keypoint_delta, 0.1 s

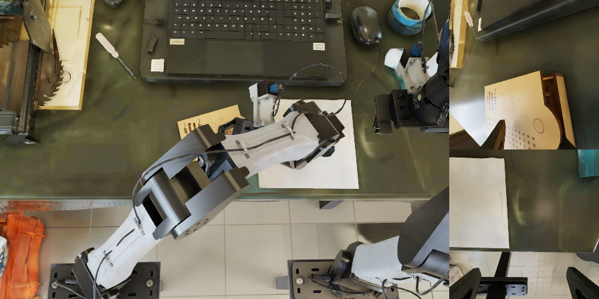R 342 697 275, 0 100 0, 100 0 3, 92. L 34 794 299, -59 67 45, 78 62 9, 43. Camera 823, 3 95 31, 100 -3 0

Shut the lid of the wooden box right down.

R500500500 L516487504508490522500489512
